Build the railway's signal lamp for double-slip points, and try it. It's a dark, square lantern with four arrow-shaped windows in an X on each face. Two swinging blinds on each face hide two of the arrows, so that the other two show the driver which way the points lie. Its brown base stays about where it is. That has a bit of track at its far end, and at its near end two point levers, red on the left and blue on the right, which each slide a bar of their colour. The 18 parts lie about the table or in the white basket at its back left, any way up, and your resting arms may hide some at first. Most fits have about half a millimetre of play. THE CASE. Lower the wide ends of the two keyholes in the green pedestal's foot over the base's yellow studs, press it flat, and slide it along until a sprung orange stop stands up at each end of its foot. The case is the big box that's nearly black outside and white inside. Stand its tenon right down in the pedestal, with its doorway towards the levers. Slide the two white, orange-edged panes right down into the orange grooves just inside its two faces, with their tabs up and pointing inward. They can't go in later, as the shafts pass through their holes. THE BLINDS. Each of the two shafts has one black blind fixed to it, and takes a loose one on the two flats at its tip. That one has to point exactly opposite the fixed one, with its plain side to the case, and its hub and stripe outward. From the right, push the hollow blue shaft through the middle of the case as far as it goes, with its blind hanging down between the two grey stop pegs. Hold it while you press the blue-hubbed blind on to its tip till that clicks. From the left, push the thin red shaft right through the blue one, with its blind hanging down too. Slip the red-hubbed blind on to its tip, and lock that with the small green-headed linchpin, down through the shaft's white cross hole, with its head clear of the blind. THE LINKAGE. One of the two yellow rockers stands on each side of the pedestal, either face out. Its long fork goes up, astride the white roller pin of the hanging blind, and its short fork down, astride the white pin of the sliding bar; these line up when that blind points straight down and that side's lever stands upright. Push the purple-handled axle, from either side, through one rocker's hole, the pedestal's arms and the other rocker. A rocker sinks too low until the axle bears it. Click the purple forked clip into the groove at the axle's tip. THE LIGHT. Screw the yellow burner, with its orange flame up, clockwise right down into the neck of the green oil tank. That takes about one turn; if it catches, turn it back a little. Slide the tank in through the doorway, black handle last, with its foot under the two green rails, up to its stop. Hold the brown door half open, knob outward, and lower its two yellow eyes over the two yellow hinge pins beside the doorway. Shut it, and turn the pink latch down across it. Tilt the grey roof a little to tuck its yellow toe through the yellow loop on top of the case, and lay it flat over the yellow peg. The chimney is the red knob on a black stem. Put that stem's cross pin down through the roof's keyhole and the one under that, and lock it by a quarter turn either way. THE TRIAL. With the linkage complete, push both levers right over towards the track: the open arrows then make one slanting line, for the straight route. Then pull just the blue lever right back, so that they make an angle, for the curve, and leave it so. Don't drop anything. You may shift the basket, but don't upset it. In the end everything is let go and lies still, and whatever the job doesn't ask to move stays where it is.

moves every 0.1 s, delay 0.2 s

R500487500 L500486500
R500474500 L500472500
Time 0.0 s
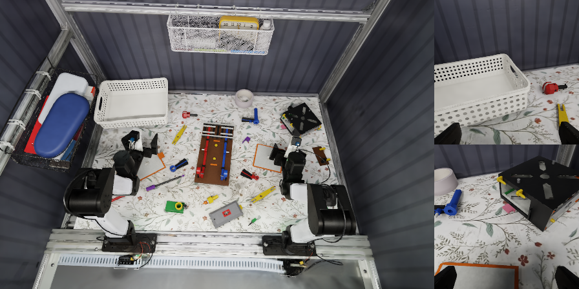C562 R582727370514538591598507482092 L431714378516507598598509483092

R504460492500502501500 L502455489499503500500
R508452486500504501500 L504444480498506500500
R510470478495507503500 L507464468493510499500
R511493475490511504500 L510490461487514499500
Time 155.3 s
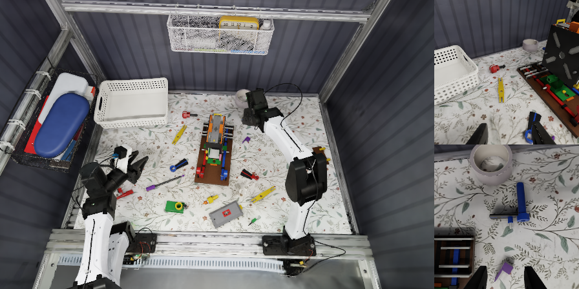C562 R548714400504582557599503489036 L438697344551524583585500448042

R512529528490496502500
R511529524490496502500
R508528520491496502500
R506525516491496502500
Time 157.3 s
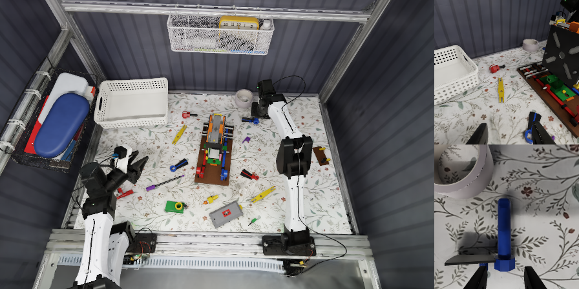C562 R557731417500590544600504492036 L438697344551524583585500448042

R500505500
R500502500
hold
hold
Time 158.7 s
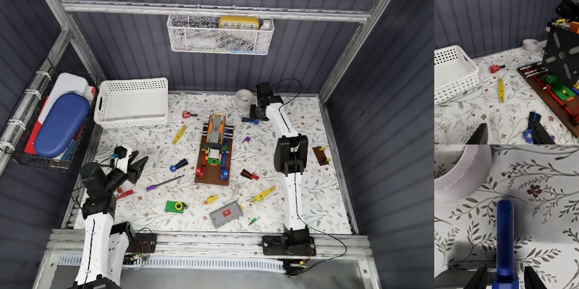C562 R556740420499591541600504493036 L438697344551524583585500448042

R500503508
R500503509
R500504509
R499506509
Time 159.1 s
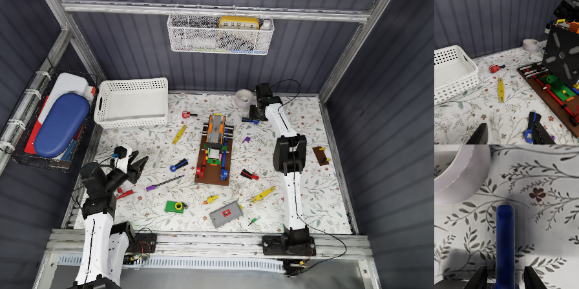C562 R556742421499591541600505493036 L438697344551524583585500448042

R500507508
R500504508
R500502506
R500500504
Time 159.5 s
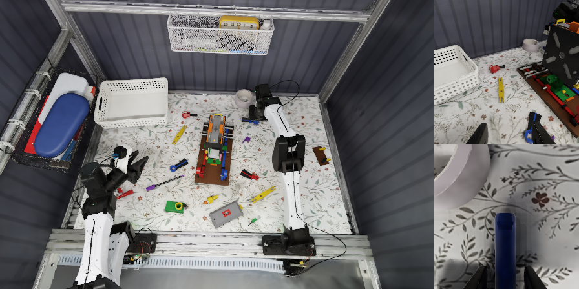C562 R556744422498591542600505493036 L438697344551524583585500448042

R500499503
R500499503
R500499504
R500500503
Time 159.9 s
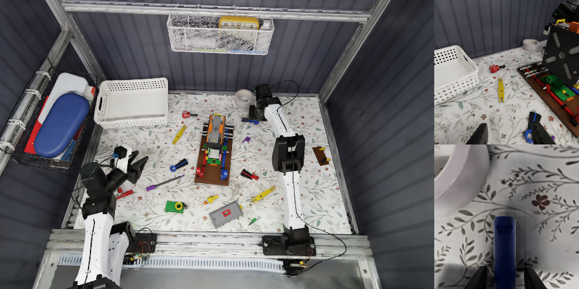C562 R556745423498591542600505493036 L438697344551524583585500448042

R500500502
hold
hold
hold
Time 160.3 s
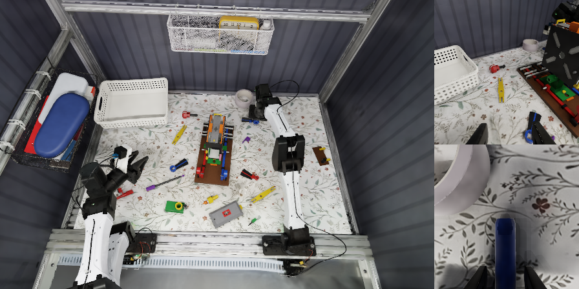C562 R556744423498590543600505493036 L438697344551524583585500448042

hold
hold
R500501499499500500481
R500501499499500500481
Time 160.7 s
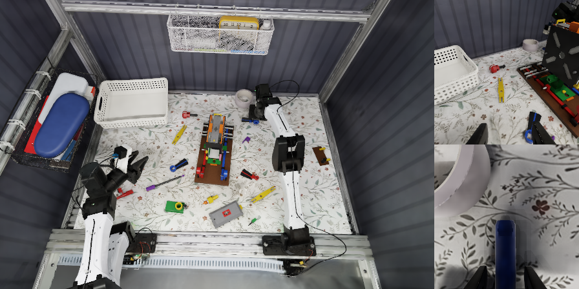C562 R556744424498590544600505493036 L438697344551524583585500448042

R500501499499500500472
R500500499500500500483
R500500499500500500484
R500500499499500500484
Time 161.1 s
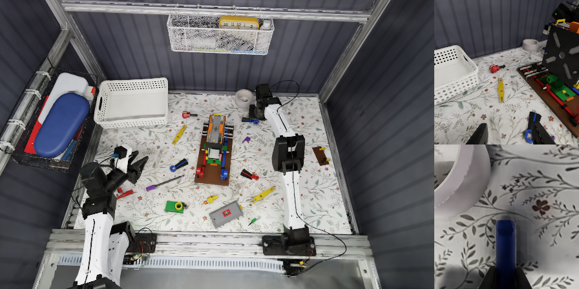C562 R556744424498590543600505493017 L438697344551524583585500448042

R500500499500500500484
hold
hold
hold
hold
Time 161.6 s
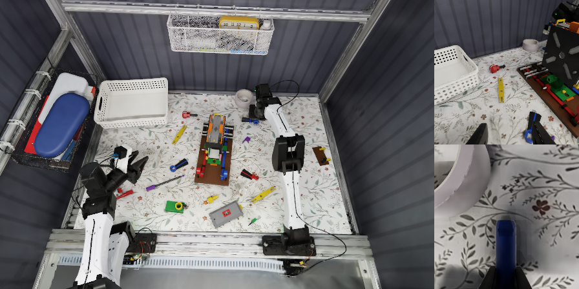C562 R556744424498590544600505493017 L438697344551524583585500448042

R498488495 L512497497498507503500
R496476490 L523495494495515505500
R493468478501495497490 L530491492493521507496
R492461467504491494490 L534488490493524508500
R493461473506492495490 L526494489495518506500
R488456480512487493490 L528497486494519506500
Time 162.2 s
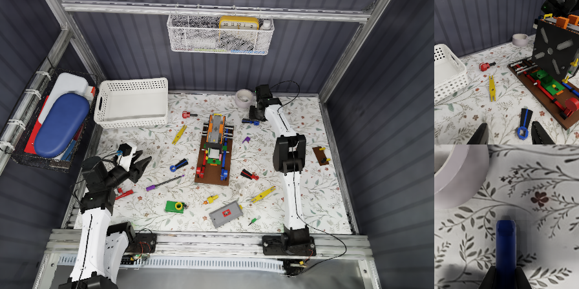C562 R557744417498592540600504495017 L444695343561531573577501436039

R487454486518484492490 L530498485492521507500
R489455478519481489490 L535490485492525508500
R488450479521480488490 L535488485493526508500
R487446483524479488490 L535494482491526508500
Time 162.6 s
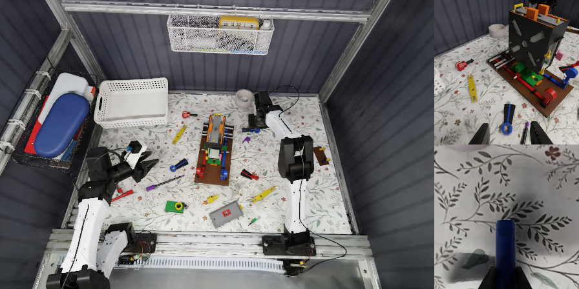C562 R554739402499591542599495513017 L454693341572542555560501420039

R487447483524479488490 L535496479490526508500
R488450480523479488490 L534493479491526508500
R488452479523480487490 L533493479491525508500
R490459490519486491490 L522497482492518506500
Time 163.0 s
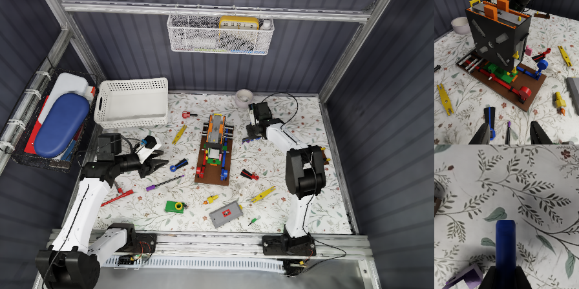C562 R550732392498585552594483531017 L463691338579551534541498409039

R490459489519486491490 L521498482492517506500
R490460486520486491490 L521497482491518507500
R493466485517489492490 L518496486493515506500
R490461483518488492490 L520497485493517507500
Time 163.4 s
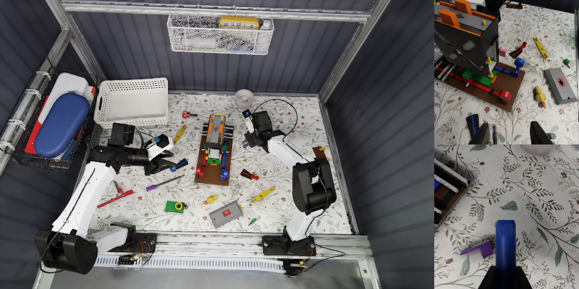C562 R548727384496579561585470543017 L471689335581557515523493403039

R489458483520487492490 L520498482492518508500
R492464485517489494490 L518497485493516507500
R491462481518488493490 L518498484492517507500
R490460480519488493490 L518499482491518508500
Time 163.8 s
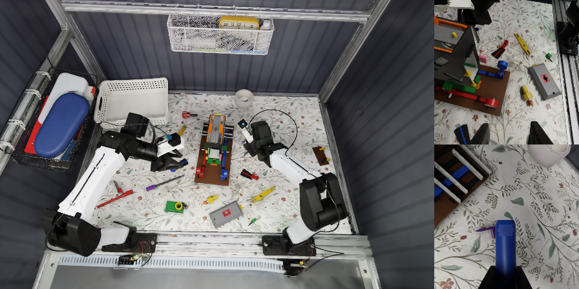C562 R545722374493573568575459552017 L478688333578562498506489401039

R491466481517490493490 L516498484492516507500
R490463479518489493490 L518503482494511505500
R491462478519489493490 L518508481495506504500
R493467479517491494490 L517507484496504503500
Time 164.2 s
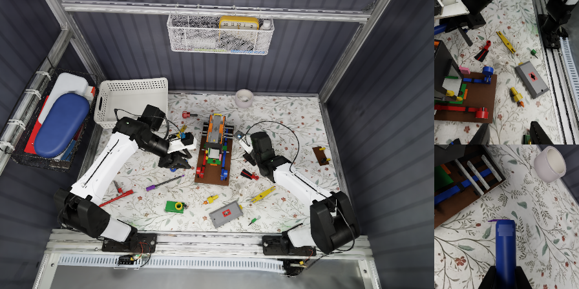C562 R542716365489565575563446556017 L485687330573566483491484402039

R492464476518491494490 L511506489497502503500
R492463475519491494490 L503504495497499502500
R492467475517492494490 L500503496497499502500
R493466474517492494490 L499503495497499502500
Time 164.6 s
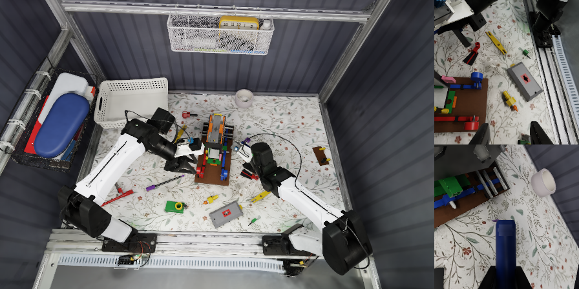C562 R539712356484558580552436557017 L489688327572566480488484402039

R493466472518492494490 L499502495498500502500
R494470472516493494490 L499502495498500502500
R493469470516493494490 L499502495
R492470470516494493490 L499501495
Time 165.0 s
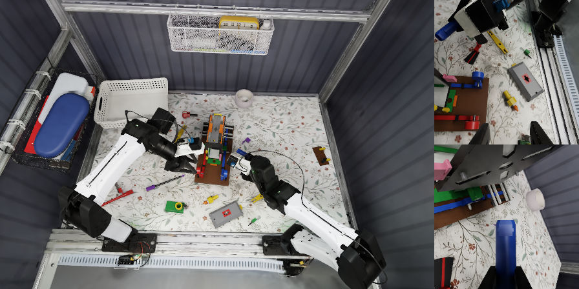C562 R535705345477548584539425553017 L489689328572567481490483402039

R492474468515495493490 L499501495
R490477469515496493490 L499500496
R488477471516497494490 L500499497
R486478471516498494490 L500498498
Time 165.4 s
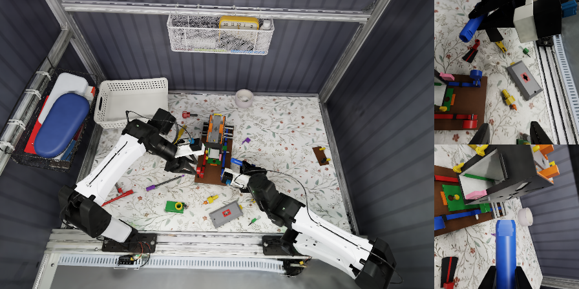C562 R529699334469539587527416547017 L488689327571567480490481402039

R480480479516499495490
R474480487517500498490
R469482493517501499490
R467485498516500501490
